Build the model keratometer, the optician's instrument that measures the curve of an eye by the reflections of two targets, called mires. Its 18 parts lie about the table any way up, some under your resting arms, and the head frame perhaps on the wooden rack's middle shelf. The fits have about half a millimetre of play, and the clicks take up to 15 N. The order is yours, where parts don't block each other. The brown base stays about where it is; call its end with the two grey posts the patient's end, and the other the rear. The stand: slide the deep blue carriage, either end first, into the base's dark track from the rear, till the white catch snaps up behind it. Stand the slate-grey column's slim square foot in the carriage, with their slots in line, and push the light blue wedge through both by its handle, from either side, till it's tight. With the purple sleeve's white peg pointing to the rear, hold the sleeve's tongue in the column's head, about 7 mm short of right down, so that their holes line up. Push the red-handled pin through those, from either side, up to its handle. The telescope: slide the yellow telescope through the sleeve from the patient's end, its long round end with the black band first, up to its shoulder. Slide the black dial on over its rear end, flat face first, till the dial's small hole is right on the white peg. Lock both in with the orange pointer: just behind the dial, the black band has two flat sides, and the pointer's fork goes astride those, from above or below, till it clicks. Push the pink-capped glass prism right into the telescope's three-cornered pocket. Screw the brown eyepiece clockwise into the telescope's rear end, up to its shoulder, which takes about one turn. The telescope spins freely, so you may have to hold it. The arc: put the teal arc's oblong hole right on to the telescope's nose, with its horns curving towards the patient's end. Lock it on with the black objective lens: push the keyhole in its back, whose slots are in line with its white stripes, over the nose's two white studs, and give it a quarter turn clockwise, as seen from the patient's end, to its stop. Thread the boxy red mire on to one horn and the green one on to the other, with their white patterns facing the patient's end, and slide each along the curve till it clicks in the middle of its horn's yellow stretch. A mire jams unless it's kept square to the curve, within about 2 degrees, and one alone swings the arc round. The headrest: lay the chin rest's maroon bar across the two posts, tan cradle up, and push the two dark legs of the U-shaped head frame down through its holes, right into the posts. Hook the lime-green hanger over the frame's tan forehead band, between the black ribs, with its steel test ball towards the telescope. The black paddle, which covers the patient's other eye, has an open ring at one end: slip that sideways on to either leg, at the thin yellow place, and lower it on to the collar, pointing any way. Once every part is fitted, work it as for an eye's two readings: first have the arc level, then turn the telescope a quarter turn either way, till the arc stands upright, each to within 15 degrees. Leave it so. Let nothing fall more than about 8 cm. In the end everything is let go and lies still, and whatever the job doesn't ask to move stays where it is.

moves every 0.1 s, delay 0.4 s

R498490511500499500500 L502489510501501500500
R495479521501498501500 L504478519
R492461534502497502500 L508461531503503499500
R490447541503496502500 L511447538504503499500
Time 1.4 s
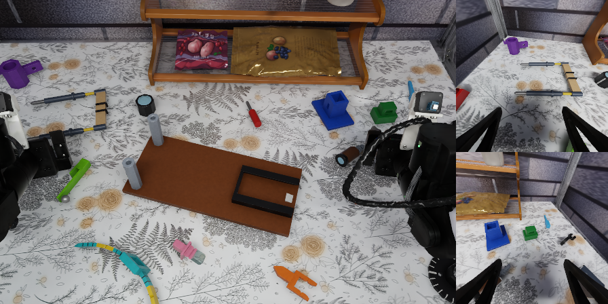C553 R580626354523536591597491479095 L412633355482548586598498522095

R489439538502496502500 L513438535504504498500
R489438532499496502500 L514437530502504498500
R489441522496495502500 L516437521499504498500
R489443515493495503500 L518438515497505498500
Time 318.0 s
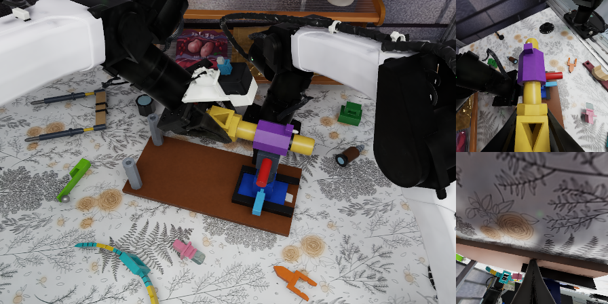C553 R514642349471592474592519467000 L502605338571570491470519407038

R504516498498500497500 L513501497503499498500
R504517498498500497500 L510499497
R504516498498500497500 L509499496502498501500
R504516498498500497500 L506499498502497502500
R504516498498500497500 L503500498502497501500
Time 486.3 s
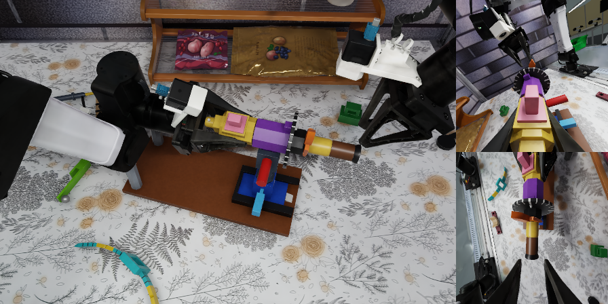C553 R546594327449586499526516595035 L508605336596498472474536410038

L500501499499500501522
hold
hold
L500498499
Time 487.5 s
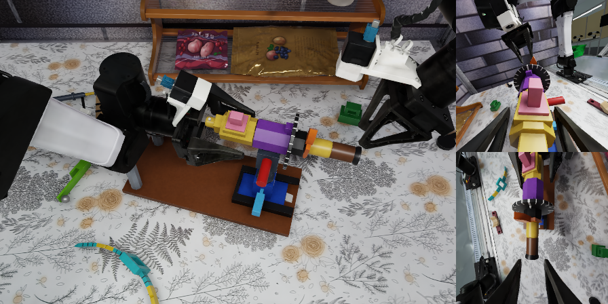C553 R546594327449586499526516595035 L508606336596499472473522406069

L501477501
L501480502
L502481503
L502480503
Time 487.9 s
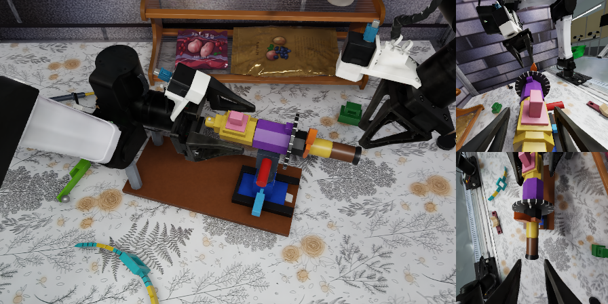C553 R546594327449586499526517595035 L508601335596499472473523407069

L502479503
L501480503
L502481503
L502482503
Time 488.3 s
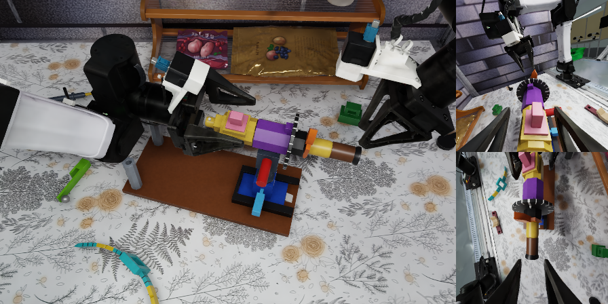C553 R546594327449586499526517595035 L507597335596499472473521406069

L502482503
L501484502
L501487502
L501489503
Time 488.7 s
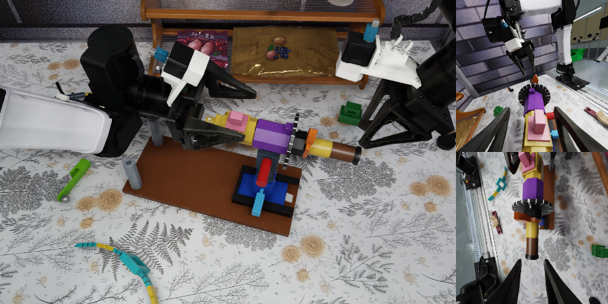C553 R546594327449586499526516595035 L507594335596499472473521406069

L502490503
L502490503
L501490503
L501491502
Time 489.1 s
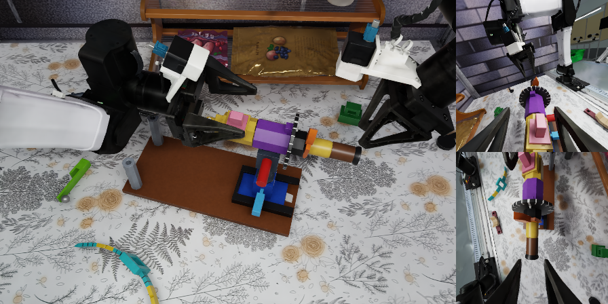C553 R546594327449586499526516595035 L507592335596499472473521406069

L501494501
L500496500
hold
hold
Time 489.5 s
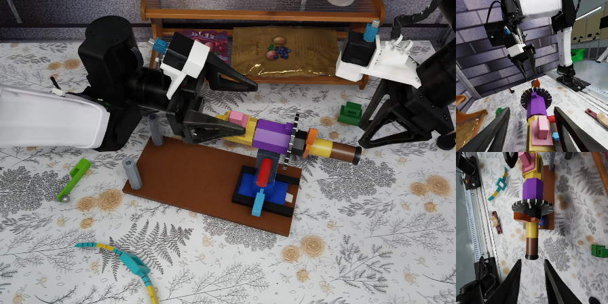C553 R546594327449586499526516595035 L508591336596499472473523406069

hold
L497486502498500501500
L494471503497501501500
L494468504497501501500
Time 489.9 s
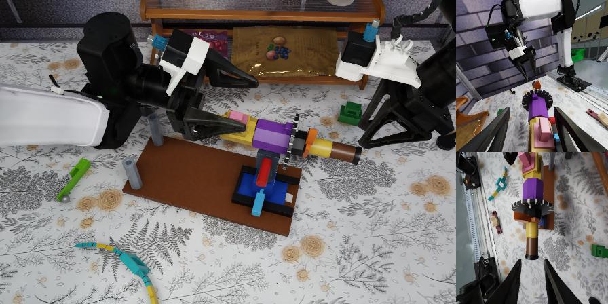C553 R546594327449586499526516595035 L508590336596499472473524407069

L490465507495498502500
L485470511491495504500
L483475513489494505500
R491494502501496500534 L481474516489491504500
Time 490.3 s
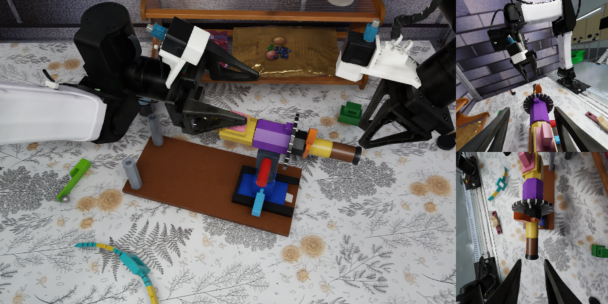C553 R546594327449586499526516595035 L508585336596499472473523407069

R481488503502492501534 L480475519488488504500
R475483504502490502519 L480478521488487504500
R469479502502488503500 L479480523488484504500
R466477498500487504500 L478483523488483503500
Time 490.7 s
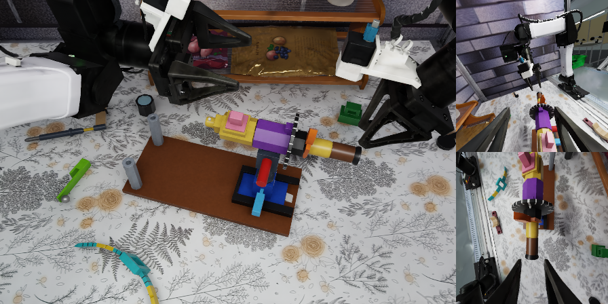C553 R546594327449586499526516595043 L504572338597499475476520405069

R464475495500487504500 L477486523488482503500
R460475497502486504500 L476488525489482503500
R460477498504485504500 L475488525489481503500
R463481501505486504500 L476490523490482503500
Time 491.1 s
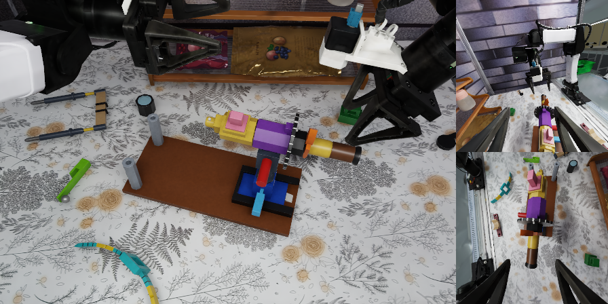C553 R539589329448585498517512598069 L498562343599500487487511402069

R461486501506486503500 L474493522490481503500
R459490501507485501500 L473495522491480503500
R461493501507486501500 L474497521491482503500
R461500501507485498500 L472499521491481503500
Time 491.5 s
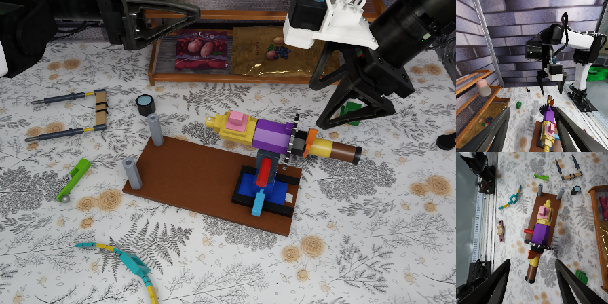C553 R527580329445583495502507600069 L491556348600502503503503400069

R462507501508486495500 L470499521492480504500
R466509502508487494500 L472501518492482503500
R467517499508487490500 L470502517493481503500
R468522499509487488500 L469503517493481504500
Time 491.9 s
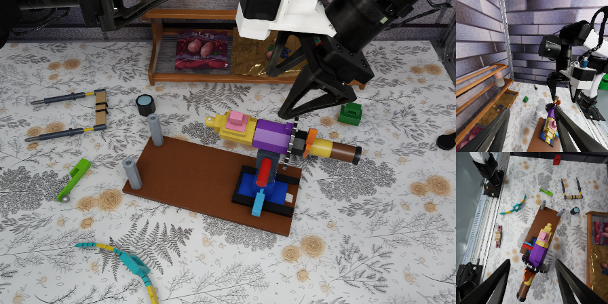C553 R513576328443582493486499599069 L483553353598505520521496402069

R473524499508489488500 L470505516493482504500
R474529497507489487500 L468507516493482504500
R476532497507489486500 L466508514493481504500
R478529498508490487500 L468508513493482504500
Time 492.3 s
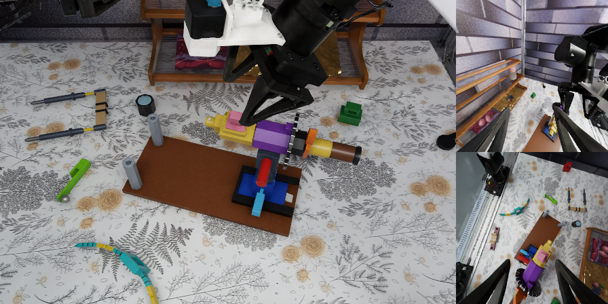C553 R501578327448585491472493596069 L475551357592510537538490408069

R478532495508489486500 L467509511493482504500
R478534492508488485500 L466511511493482504500
R479532493507489486500 L466511510493483504500
R480534490506489486500 L465513509493483504500
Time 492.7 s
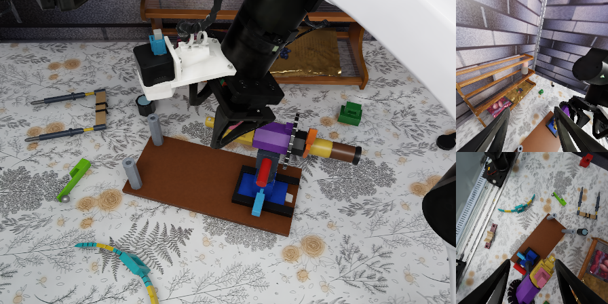C553 R492586324459590489460493591069 L466552360584516552554485417069

R483536487505489486500 L465514507493483505500
R485536484505488486500 L465515507493483505500
R481535482505488488500 L464517505492483505500
R478537482504488490500 L464519504492483505500
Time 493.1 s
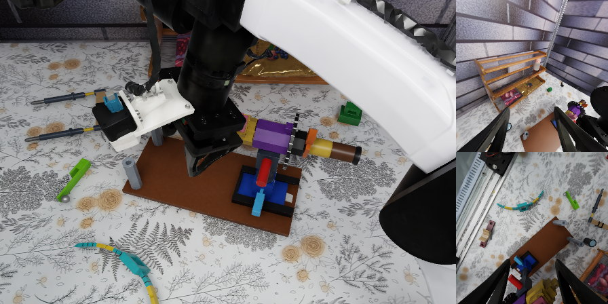C553 R484595319471595489448494585069 L457554362574523563567482428069

R476537483504489492500 L463521502491483505500
R475537483503490495500 L463523500491482505500
R474536482502491497500 L462526498489482505500
R475535482501492498500 L463529498489483505500
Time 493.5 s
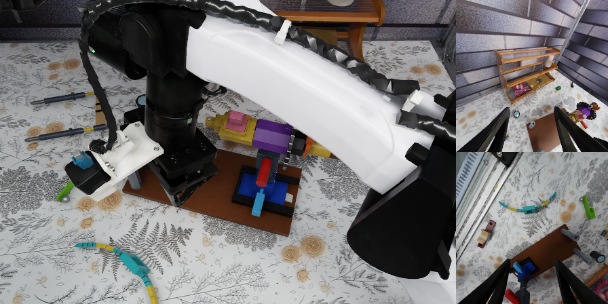C553 R479603313482598489439498579069 L448556362564529572577481439069

R478538486501494499500 L460535496487482505500
R482541489500496499500 L458539493486481506500
R487536493 L464535493487484505500
R489522498 L464535490487484505500
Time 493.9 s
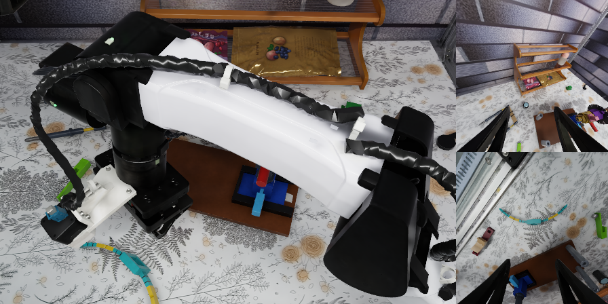C553 R472612305488598488431500573069 L438558362550536579587481454069

R491513500 L463536487486484505500
R493509499 L466536487487486505500
R496508498 L465537485486485505500
R497508497 L465539482485485505500
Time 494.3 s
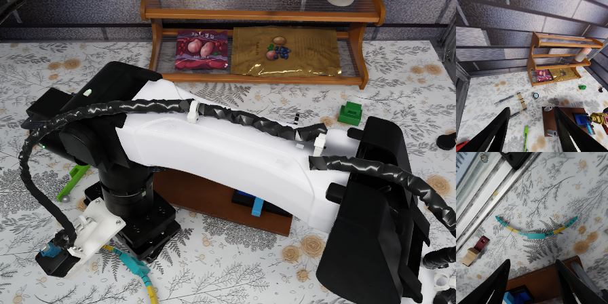C553 R467622301490599487427502569069 L427565359532548582595482473069

R498508498 L468537482486486505500
R499507499 L468538479485486505500
R500504500 L468538476484486505500
L470537477485487504500
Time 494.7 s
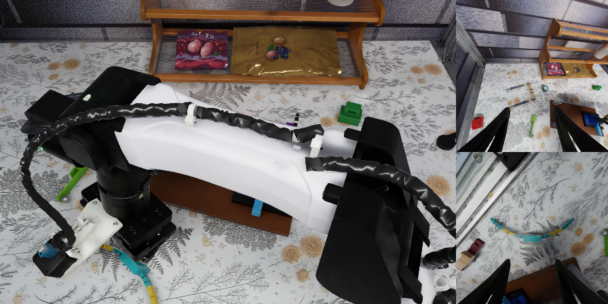C553 R466623301487598488427499569069 L417571354518557580598484489069

R500497501 L470538473484487504500
R500497501 L471539470483487504500
R500497501 L473537470484488504500
R500497501 L475536468483488504500
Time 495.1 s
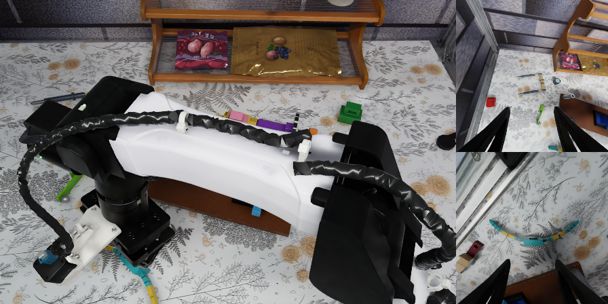C553 R465626300489599487427501568069 L409578348505567574599487505069

R500497501 L478534467483489504500
R500497501 L480532469484490504500
R500497501 L483528473486492503500
R500497501 L486525476488493502500
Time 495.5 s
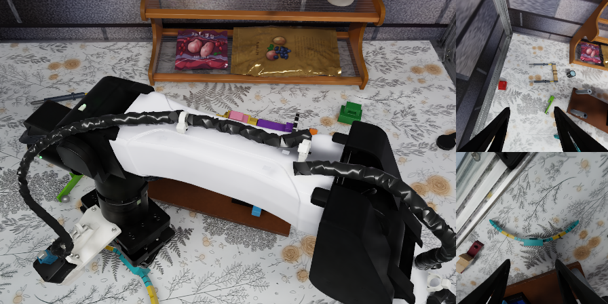C553 R465626300489599487427501568069 L401586340494576565598492519069

R500498501 L488521479489494502500
L490520481490495502500
L491518483491496501500
L492518484491496501500
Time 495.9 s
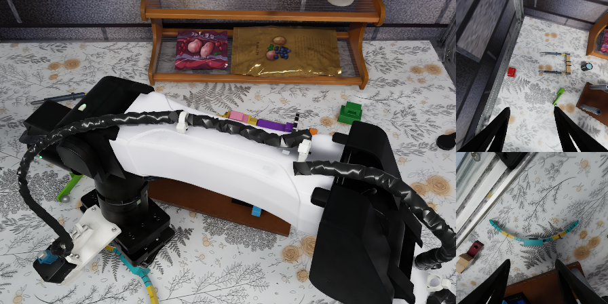C553 R465626300489599487427501568069 L397591333487582556596497527069

L493518485492497501500
L493517486492497501500
L493517486492497501500
L493516488493497500500
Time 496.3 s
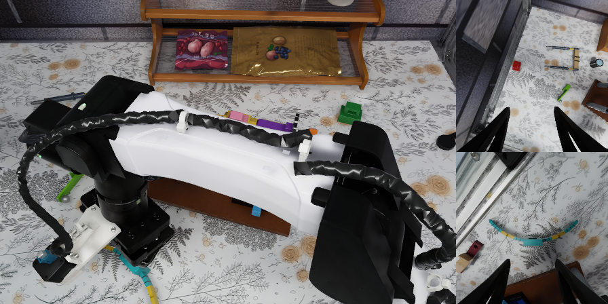C553 R465625300489599487427501568069 L394593328482585550595500532069

L495515491493498500500
L496514493494499500500
L497513494495499500500
L497513495495500500500
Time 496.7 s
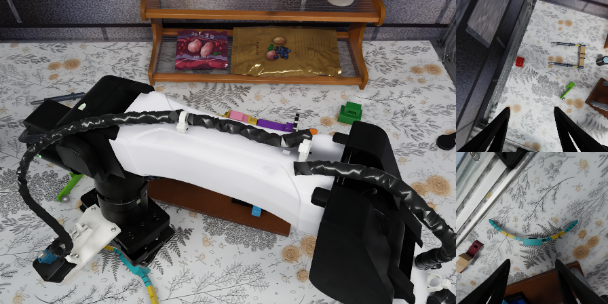C553 R465625301489599487427501568069 L393594325480586547594502535069

L497513495495500500500
L497511496496500500500
L498508498
L499505500
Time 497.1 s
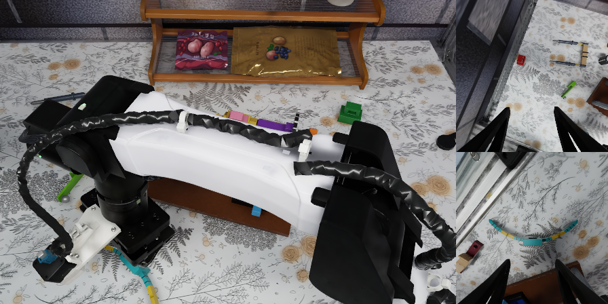C553 R465625301489599487427501568069 L393595324480587545593503536069

L499504501
L500503501
hold
hold
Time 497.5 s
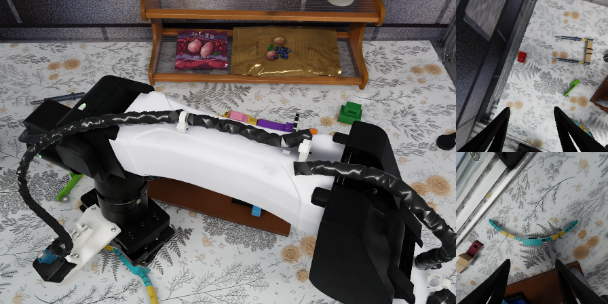C553 R465625301489599487427501568069 L392597323480588543593504536070

hold
hold
R495509499500500503500
R490517498500500504500
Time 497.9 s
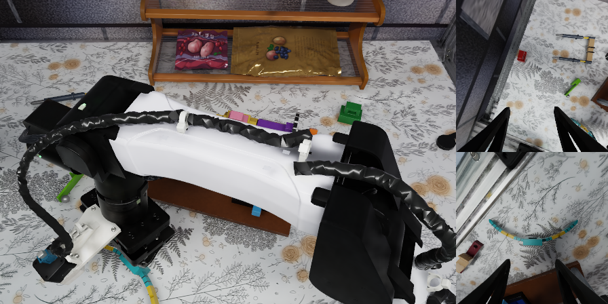C553 R465625301489599487427501568069 L392598323480589542593504536070

R489519498500500505500
R488518497500500504500
R489516496500500504500
R491514496499500503500
R494514495
R494510496
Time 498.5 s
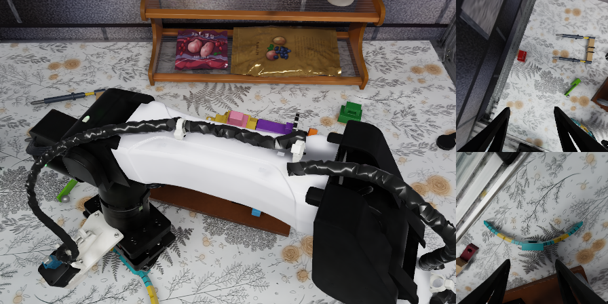C553 R465630300489599487427500568069 L392598323480589542593504536070

R496510495
R496510495498501501500
R498512494
R498512494498500500500
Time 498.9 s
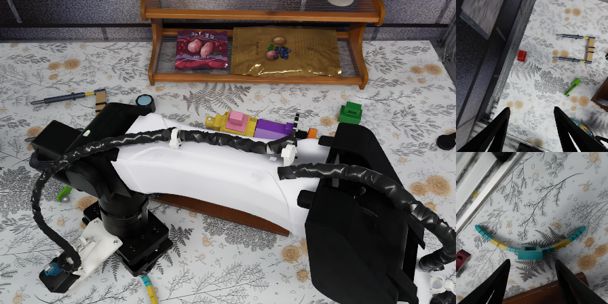C553 R463633300487598488427499568069 L392598323480589542593504536070

R499511494
R497507495
R498507495
R498506496
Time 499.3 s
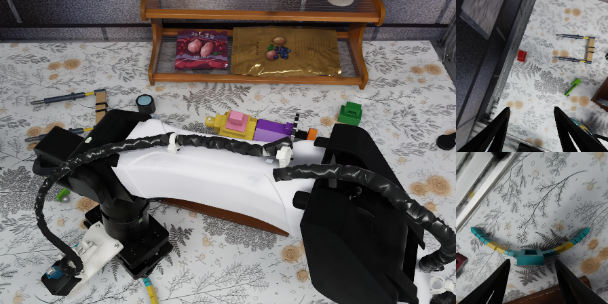C553 R463636300488598488427499568069 L392598323480589542593504536070

R498506496
R498505496
R499505496
R499504496
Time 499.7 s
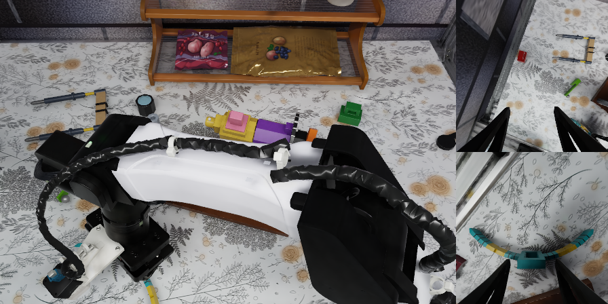C553 R463637299488598488427499568069 L392598323480588542593504536070

R500504497
R499502499499501500460
R500502500499501499460
R500501500499500499460
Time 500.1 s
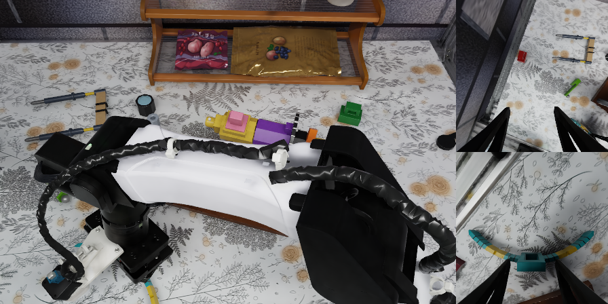C553 R463637299487598487427499568069 L392598323480588542593504536070

R501501501500500499464
R501501500500500499464
R501501501500500499464
R501501501
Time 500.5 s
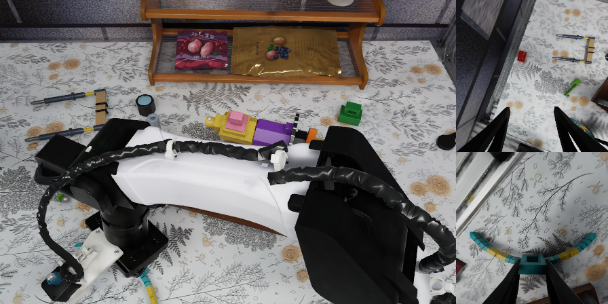C553 R463638298487598486427500568038 L392598323480588542593504536070

R500501501
hold
R500503501
R501503500
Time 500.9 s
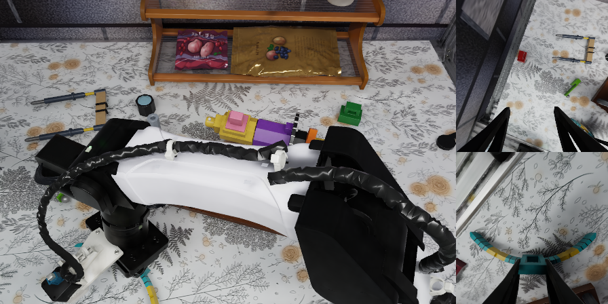C553 R463638298487598486427500568038 L392598323480588542593504536070

hold
hold
hold
hold
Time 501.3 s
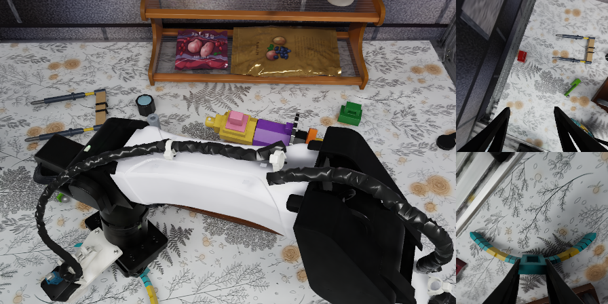C553 R463638298487598486427500568038 L392598323480588542593504536070

hold
R501491500 L510503511501505495500
R501481500 L521507521502509491500
R501480500 L520506521502509491500
R500470501 L527504526504512489500
R503465500500501500490 L531501528506513487500
R503466500 L530500527506513488500
R506463501501502501490 L531498527506513487500
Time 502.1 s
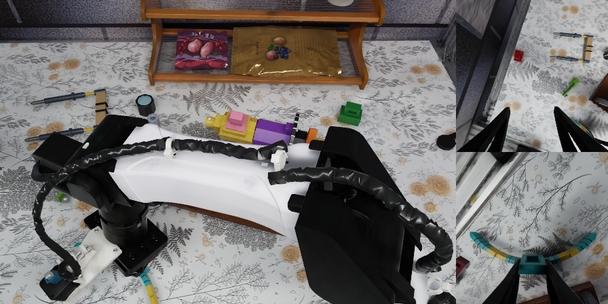C553 R463636298487598486427500568038 L394600325485590541595501532070

R509460502501504502490 L531496526506512487500
R509454504502505503490 L534495527506513487500
R507459504502505503490 L526492521506510490500
R508452507503507506490 L526490520507510490500
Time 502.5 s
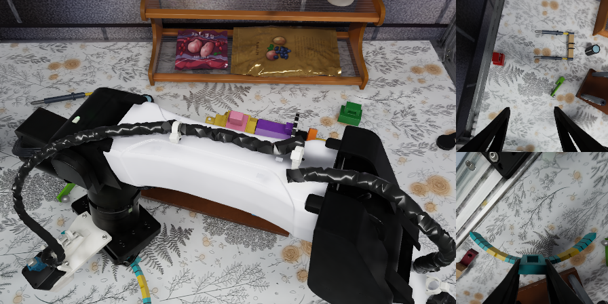C553 R461626299485598487427498569038 L402604332499590543597490522070

R512451510504509506490 L528490520507511489500
R515443512505511507490 L534492523506513487500
R511445511505509508490 L527492519505511489500
R512441512506510510490 L528491518505511489500
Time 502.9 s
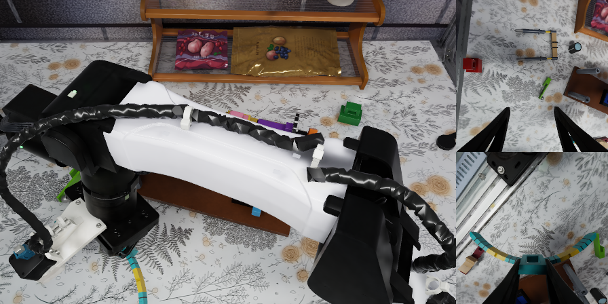C553 R462619299484598488429497570038 L409607337512590543597480513070

R515442513506512510490 L531489518506512488500
R517440516506515511490 L537490520506513486500
R518437520507518513490 L542492520505515484500
R519436523507520514490 L545492519505516482500
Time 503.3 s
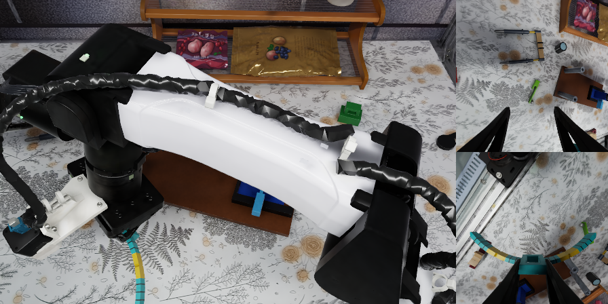C553 R464609302479597491435493576038 L417608341526587542595469504070

R516446520506517512490 L539490516505514484500
R515451522506518512490 L542489514505515483500
R514456524506520512490 L545488514505516481500
R512463520505517511490 L538487512505513484500
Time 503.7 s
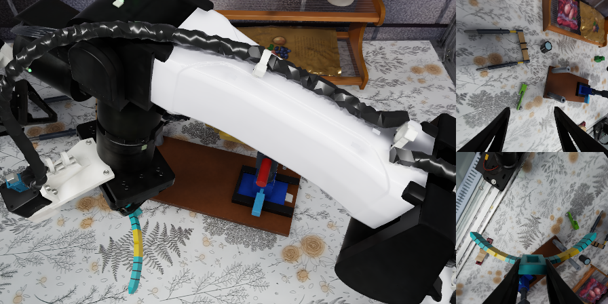C553 R467597306472596497447487584038 L427610346541583539591458494070

R511463524506518512490 L541488510504514482500
R509466528506520513490 L544487508504515480500
R506471524506516512490 L536487508504513483500
R505475528506517512490 L539488506503514482500
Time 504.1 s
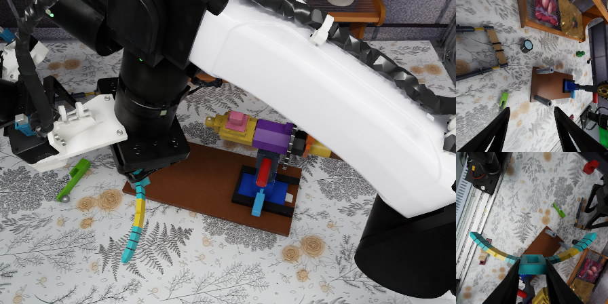C553 R471588312466594505463482591038 L438611349557575533582446483070

R503477531507518513490 L542486504503515480500
R502480535507519514490 L549486503503517477500
R503483537507520514490 L552487500501518475500
R501486537507519514490 L536485500502513481500
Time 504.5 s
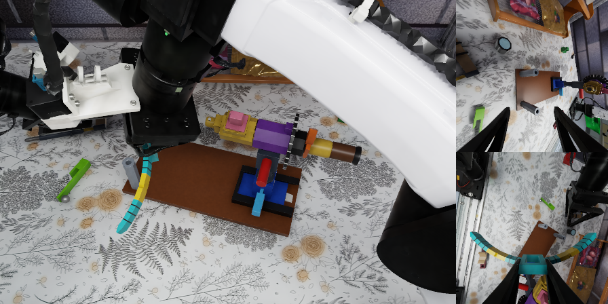C553 R474584318463592511477479595038 L448613350569568526572436476070

R500487534507517513490 L520482502503508486500
R498483527508512512490 L509480503504504491500
R498482523508510511490 L506482503504503493500
R499481520508508511490 L505485503504503494500
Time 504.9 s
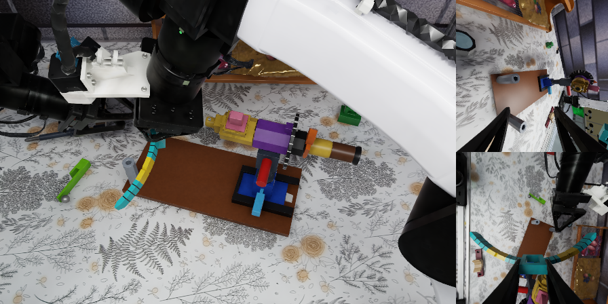C553 R476587326462591518496479598038 L461614350583554514555423468070

R501481518508508510490 L504486502503503495500
R501480517508507510490 L503489502503502496500
R501478515508506509490 L502494500501501497500
R500477514508505509490 L501499498
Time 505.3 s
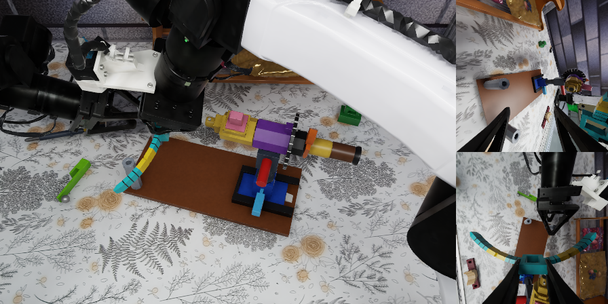C553 R476591332462590522507479598038 L464613350586549511550420466070

R501478513508505508490 L500501498
R502479513507505508490 L500502498
R503480513507505508490 L500503499
R502477511507504508490 L499503499
